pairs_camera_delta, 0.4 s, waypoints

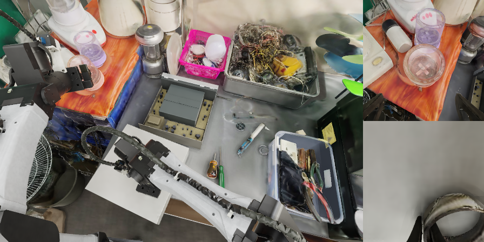R -87 196 591, -9 48 87, 29 -82 49, 12. L -336 -141 570, -17 -42 89, 98 -20 9, 93. Camera 699, 1 -51 -86

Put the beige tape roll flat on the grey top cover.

R: position x=+5 y=-29 z=-45 rotation rx=+0.9 ry=+2.0 rz=+2.8 grip=+21 | L: rotation rx=+0.1 ry=+0.0 rz=+0.0
